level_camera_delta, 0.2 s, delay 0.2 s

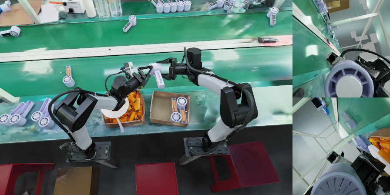R 52 678 525, -95 24 22, 5 79 -62, 58. L 4 688 509, 76 -4 65, 10 -98 -19, 91. Camera 899, -2 89 46, 100 2 0

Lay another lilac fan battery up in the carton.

R500500500500500500459 L504489506502499499501
